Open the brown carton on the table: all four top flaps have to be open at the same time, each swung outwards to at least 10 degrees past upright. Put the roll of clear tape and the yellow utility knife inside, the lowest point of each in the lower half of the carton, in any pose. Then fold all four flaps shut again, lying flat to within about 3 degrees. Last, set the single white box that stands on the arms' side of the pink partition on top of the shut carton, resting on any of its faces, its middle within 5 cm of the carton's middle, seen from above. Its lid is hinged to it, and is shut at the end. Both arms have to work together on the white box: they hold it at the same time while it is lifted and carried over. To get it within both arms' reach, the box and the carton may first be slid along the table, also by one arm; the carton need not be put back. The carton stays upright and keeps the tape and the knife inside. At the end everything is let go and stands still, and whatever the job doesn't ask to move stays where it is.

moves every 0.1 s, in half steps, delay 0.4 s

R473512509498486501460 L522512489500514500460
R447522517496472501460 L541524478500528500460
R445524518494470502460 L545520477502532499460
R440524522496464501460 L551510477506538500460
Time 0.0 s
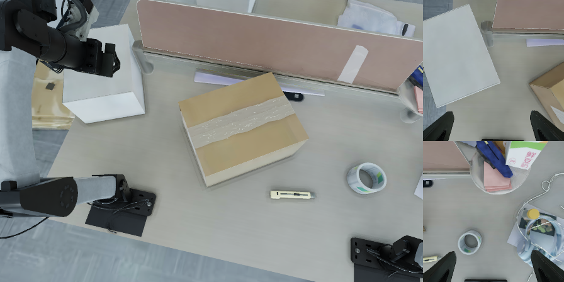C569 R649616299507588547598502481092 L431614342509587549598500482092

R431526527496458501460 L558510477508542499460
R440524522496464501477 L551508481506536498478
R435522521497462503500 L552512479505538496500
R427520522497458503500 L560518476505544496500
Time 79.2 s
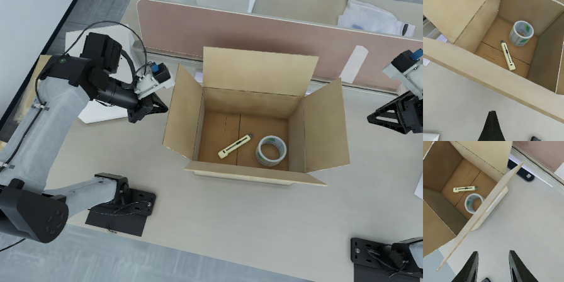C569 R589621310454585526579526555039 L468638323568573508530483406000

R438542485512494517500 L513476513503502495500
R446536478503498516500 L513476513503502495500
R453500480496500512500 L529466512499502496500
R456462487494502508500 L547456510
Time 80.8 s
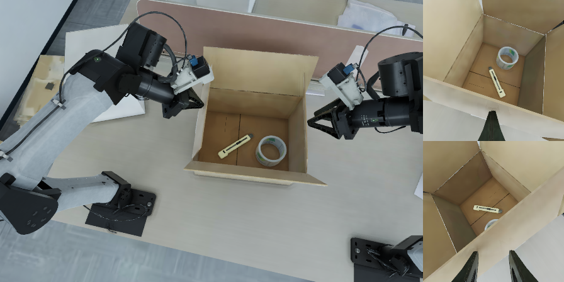C569 R558629313436572528564529571039 L493630321575566503517485403000

R471576488496490501500 L530572494492504501500
R478574490501488502500 L528578497495504497500
R485560486499490503500 L519568494492504501500
R495558485496490501500 L508560493490504503500
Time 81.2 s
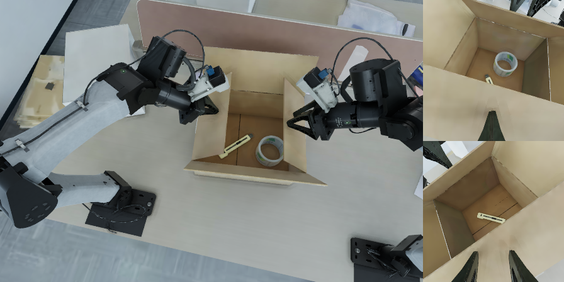C569 R547635314433569526559529575039 L502637320577564501514485402000

R500552487499490503500 L505546496496504499500
R506540492499490503500 L504530499499504496500
R513532496499492503500 L501520497499504496500
R522498489499492503500 L490484495
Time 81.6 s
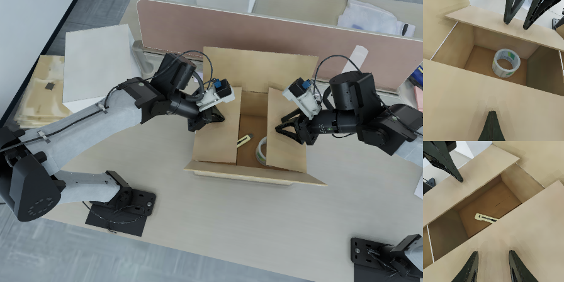C569 R543644315432568526557528577039 L506647320578562499512484402000

R533470485496494501500 L475458489496504499500
R527468485497494503500 L480458490
R516466491504496505500 L494460506504504494500
R508468493506494506500 L503466510506504494500
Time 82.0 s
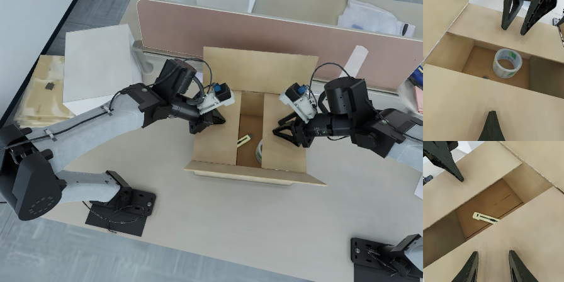C569 R543648315431568525556528578039 L507650320580560499510486402000

R506468494506494506500 L503472510504502494500
R506466494507496508500 L503474510504502494500
R507466496507496508500 L503476510504502494500
R504470494506496506500 L502480508503502495500
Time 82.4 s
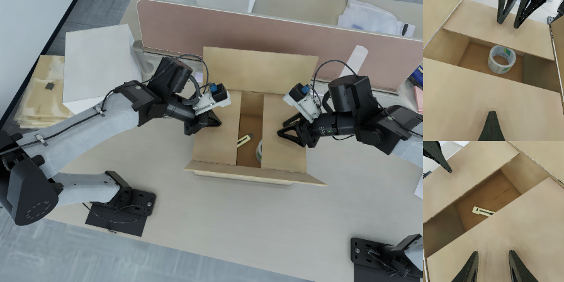C569 R546649314433571522556530577039 L504648317578562496509482402000

R502482493504496505500 L501490504
R501494496 L501496502
hold
R502504499
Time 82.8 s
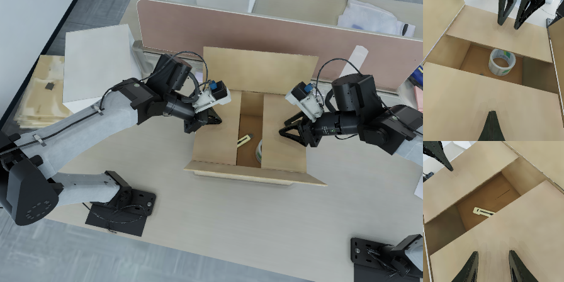C569 R547645314431569523555529578039 L504645318579561496508484402000

R499504498
R500504500
R502504499
R502504499
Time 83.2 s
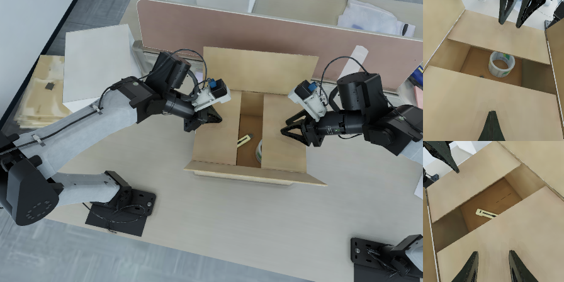C569 R547644314430567522553529579039 L504644318580560496507484402000

R500504500
R500504500
R500504500
R500504500
R500504500
R500504500
R500504500
R500504500
R502504499
R502504499
R506488473499496498461 L481502519499500498500
R510474448499494496461 L463502535498502494500
R512458433501490497485 L456502544499506490500
R509442430509490501500 L461500547501512485500
R507444426509492503500 L464496552505516482500
R507454432509494501500 L469494548506518481500
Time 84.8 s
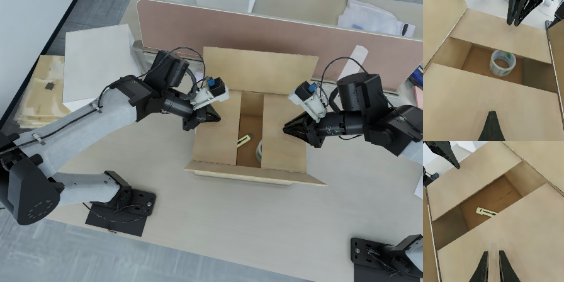C569 R548644312431569521554530579007 L502645321580560497509482402000

R504456436509498503500 L474494550510516480500
R500456437512500504500 L478492554511516477500
R498458437510502505500 L478494554511512477500
R500458435511504507500 L481496559511510477500
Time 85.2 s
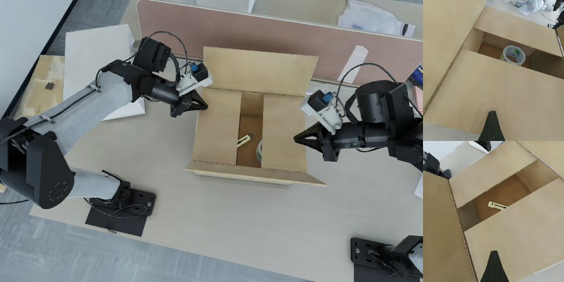C569 R550635300429567519550529582000 L494647331582557495509478403000

R501464432509506508500 L486496561511508477500
R502470434509506508500 L491496562511506477500
R502480434509510510500 L502496558509506476500
R503492432512512511500 L513494559509504476500
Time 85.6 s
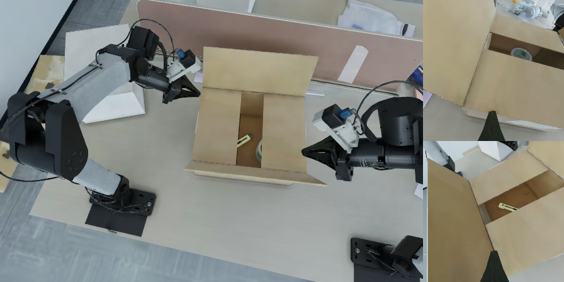C569 R550626287425562522545524586000 L488647343587549494504480402000

R503500434511516509500 L519492557507502477500
R508526449511520509500 L531490544499502477500
R511550463513524506500 L543490536493500477500
R514566472511524503500 L549492526487500479500
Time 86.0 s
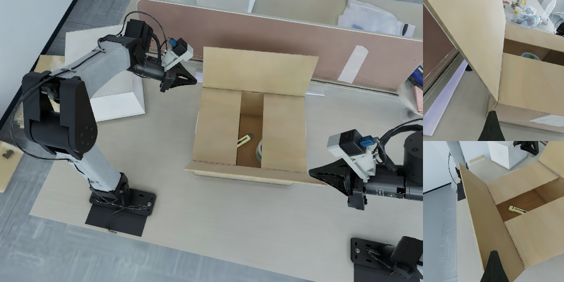C569 R549621275421556524542522588000 L487648354591542495502484401000

R513572506506522498500 L552478506483502480500
R513572540503520497500 L558466490481504481500
R512580551501514496500 L560456483482504483500
R511566541499508496500 L544472475477502487500
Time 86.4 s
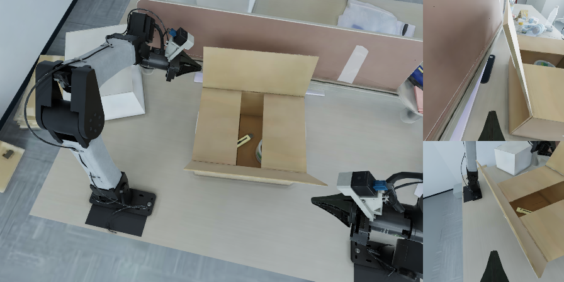C569 R550625262418548530542518589000 L490646365595531500502493400000

R505520540 L524470450477502493500
R497474549 L503462427479502499500
R494454565499490496500 L498450410489504506500
R490438573502482499500 L498446404499504509500
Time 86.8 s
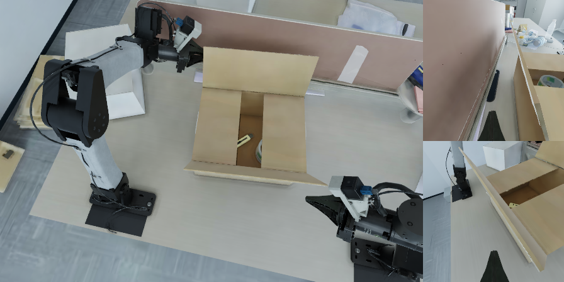C569 R552638267421547539551516584000 L500639369598519500500497400000

R487446557504480501500 L501464420505504509500
R488466554504476499500 L499490420509504514500
R491478562503474495500 L495510415508504516500
R491482556503478495500 L497512427509504516500
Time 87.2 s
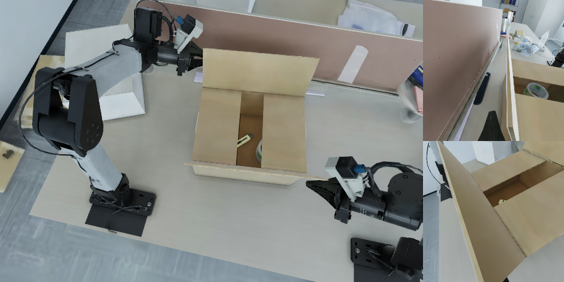C569 R554637279424552539554517582000 L499633358598521497501484401000

R491494556505476496500 L497518425511504515500
R492502559505474496500 L495530422510504518500
R492504553505480496500 L494534430508504516500
R493518549505478496500 L496544436509504516500
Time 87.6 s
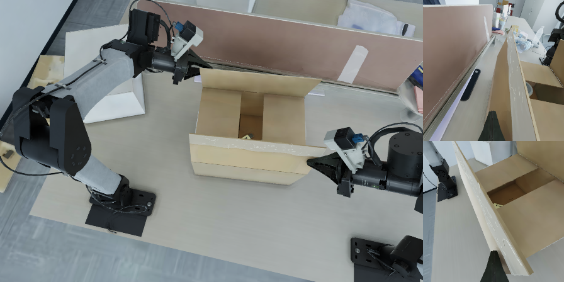C569 R555635288424556533550518585000 L498631348596527495500483401000

R493526551507478496500 L493558435508504518500
R494520546506480498500 L494554443506504517500
R493538536504480494500 L495556453508504516500
R492546528504480494500 L495562460509504516500
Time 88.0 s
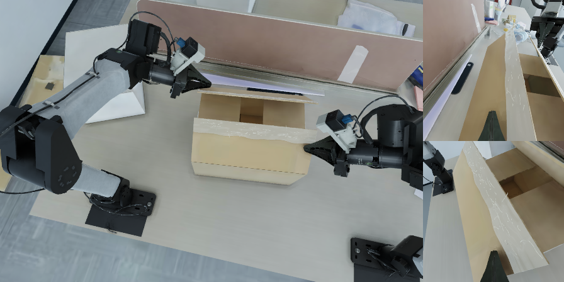C569 R556639297424559527544517588000 L497633339594534494499486401000

R494544525504482494500 L496562461508504516500
R495546518503484495500 L496562470507502515500
R499558511500488494500 L497564478506502513500
R501560510499492492500 L498560480502502512500
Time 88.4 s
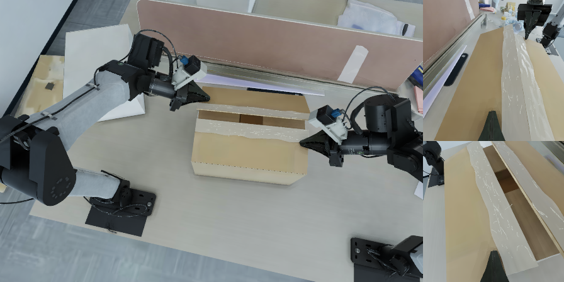C569 R557648303425563519537516591000 L496642331590542492498487401000

R504560507497496490500 L498552482501502510500
R506544506497498490500 L493534492503500510500
R506528506499502490500 L489520499503496510500
R515494506499502490500 L479488501503496510500
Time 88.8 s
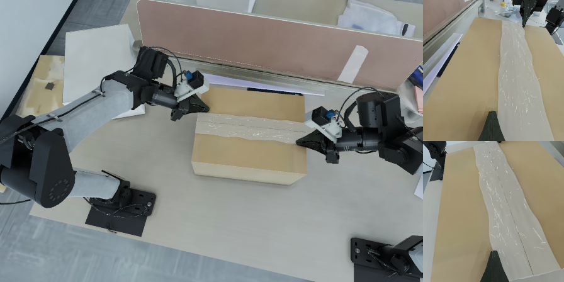C569 R556649305422560516530514594000 L496649329588546493498489401000

R523462505498504492500 L473458501502496508500
R520460510502504493500 L458448495511502515500
R509464516510502499500 L454444488521508518500
R499468517513500500500 L456454487527514518500
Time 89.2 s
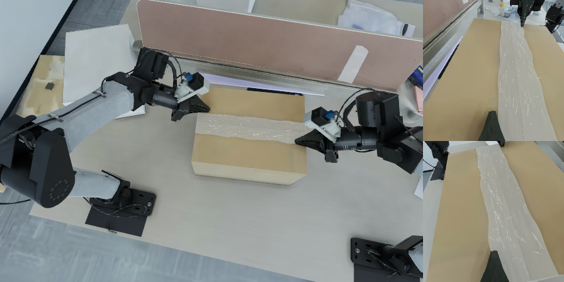C569 R555649305421559516528512595000 L496649329588546492496490401000

R499472515511500501500 L463480491530514515500
R499472515509500501500 L468502494528512514500
R498474513509500501500 L472514490521510514500
R499480511509500501500 L475512489516508511500
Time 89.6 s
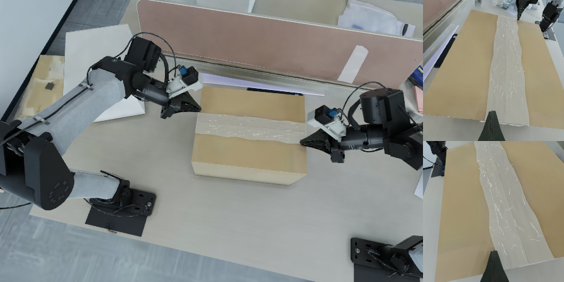C569 R558648304424564514530515594000 L488642325582556489497485401000

R500490506 L478508490514508510500
R501494504 L480508490511506509500
R501494504 L482506491513506508500
R501496502 L482506491511506509500
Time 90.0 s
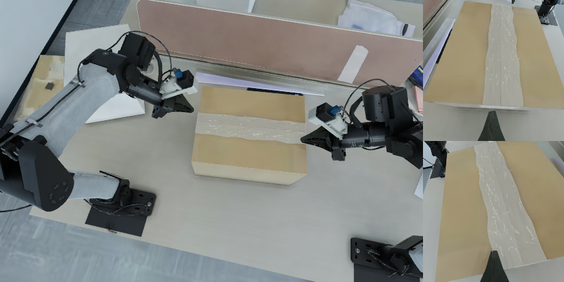C569 R558646305424563516530512595000 L484643325578561489493491401000

L484506489511504507500
L487502492508502506500
L491500492508502504500
L493502492
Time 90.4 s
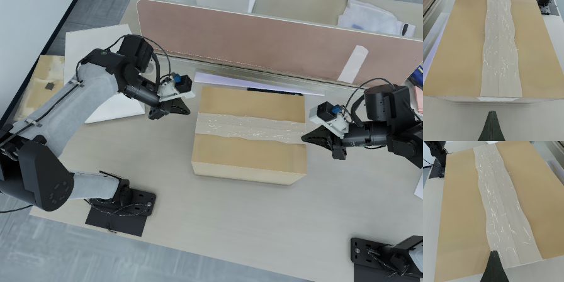C569 R558645306424563517530511595000 L482645324575565488490494401000

L494500494
L495500491
L495500491
L496500493
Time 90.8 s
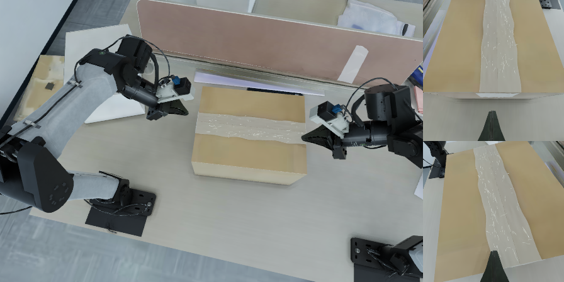C569 R558645306424563517530511595000 L481645324574567489489496401000

L496504493
L498508494
L498508494
L499506496
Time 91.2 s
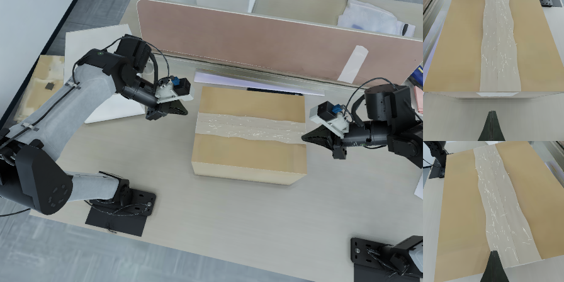C569 R558645306424563517530511595000 L480644324574567491489499401000

hold
hold
hold
L507496496501502497540
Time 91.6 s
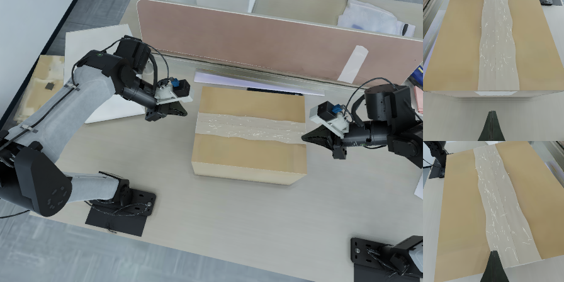C569 R558645306424563517530511595000 L480645323573568490488498401000

L511492490505504496540
L515522489503504497540
L519552494501504497540
L521570493496502501540
L521572493494500502521
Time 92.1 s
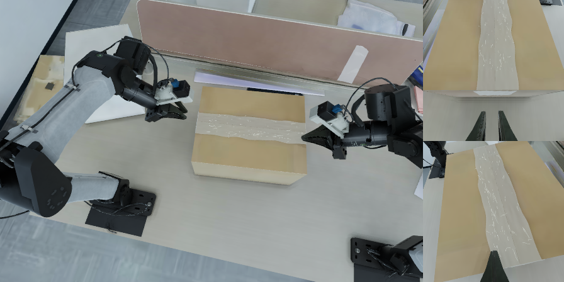C569 R558645306424563517530511595000 L480645322573568490488498401039

L523554494492500502506
L523540494490498503500
L533518498492498501500
L538508500494498500500
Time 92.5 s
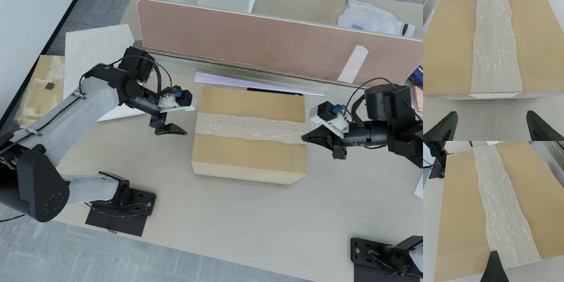C569 R558645306424563517530511595000 L482652322574567492487503401086

L559502502496500499500
L578500502495500497500
L577498498493502498500
L582494494489502497500
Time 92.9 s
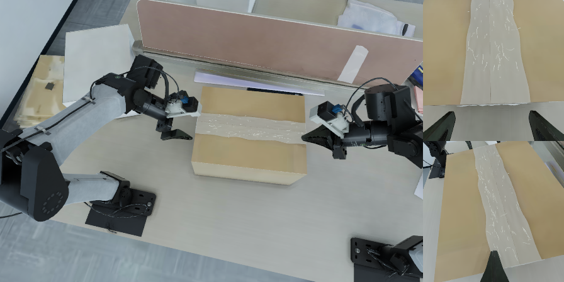C569 R558645306424563517530511595000 L486657321574566492486504401089

L590490498492502496500
L584488500494500496500
L585488497492500496500
L592488497494500496500
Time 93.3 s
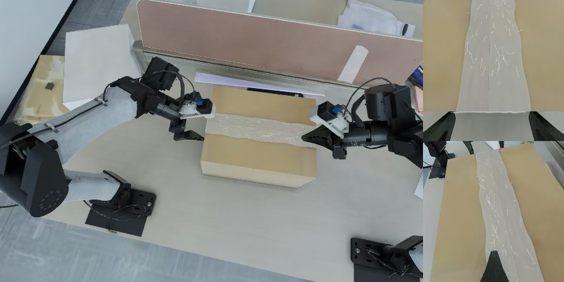C569 R558645306424563517530511595000 L494658321574567491485504401089

L584488500494500496500
L585490497494500496500
L592490497496500495500
L585490497496502495500
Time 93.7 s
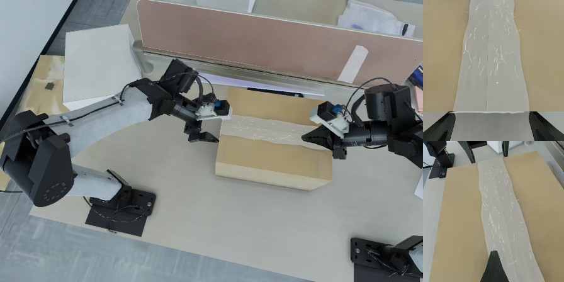C569 R558645306424563517530511595000 L506658319574566489483503402089

L587490495496502495500
L594490492496502495500
L586490493
L571490493
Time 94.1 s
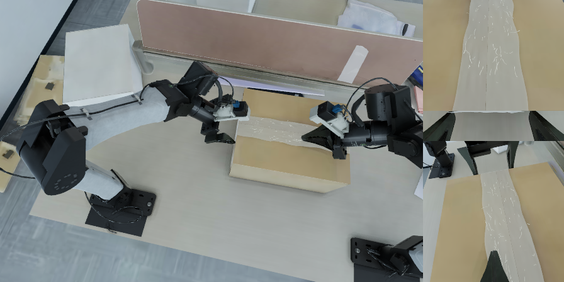C569 R558645306424563517530511595000 L519658318575565487481502402089

L560490497
L546482506
L533476512500496494500
L509464516502496493500
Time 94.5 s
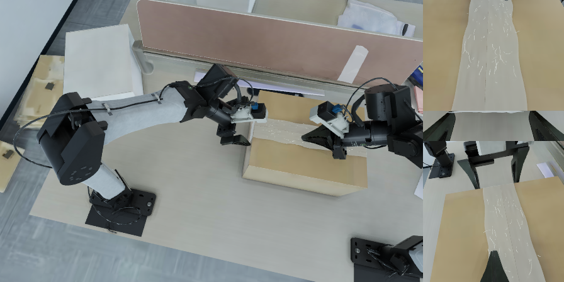C569 R558645306424563517530511595000 L528658317575565485480501402089

L493454517504496492500
L483420514504498492500
L476386516505500490500
L463364533506486487500
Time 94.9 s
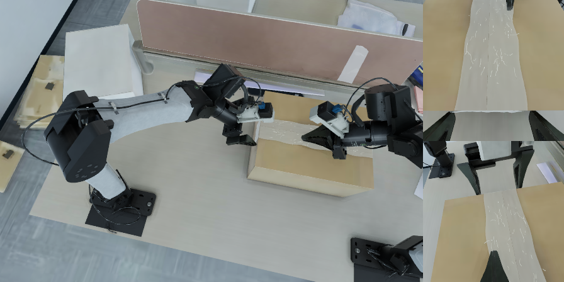C569 R558645306424563517530511595000 L531657317575565485481501402089

L447362549507472489500
L438388556504468492500
L442414559503466495500
L443436559502468499500
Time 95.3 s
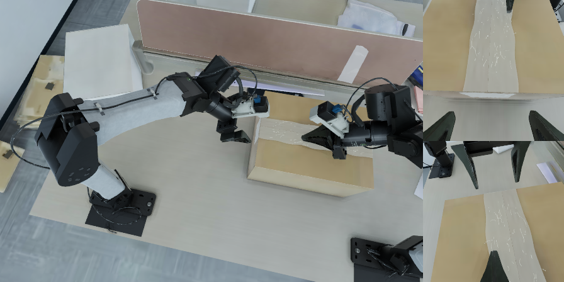C569 R558645306424563517530511595000 L525650318573567486484497401089

L464454543502476499500
L462452546504476499500
L452450547504474499500
L439446558504470499500
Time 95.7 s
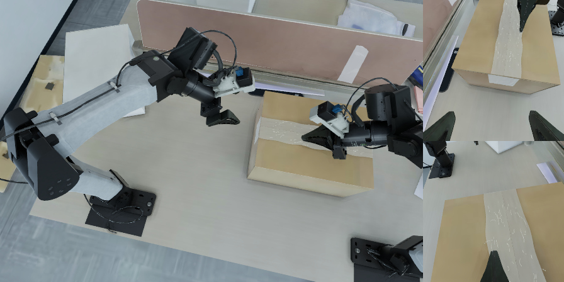C569 R558645306424563517530511595000 L512635326575567499501497400089

L458450545507478496500
L458454545505478496500
L450460546504476499500
L436456557504472499500
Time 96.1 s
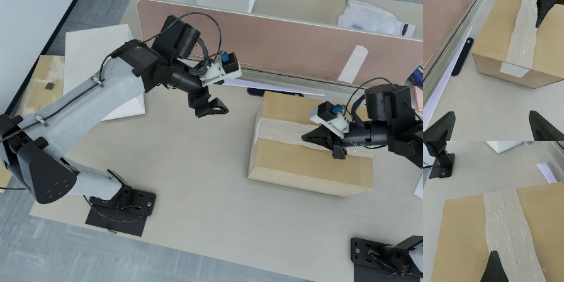C569 R558645306424563517530511595000 L505633331573568506512495401089

L453458543506478498500
L454464545506480498500
L449472548503478501500
L436476561501474502500
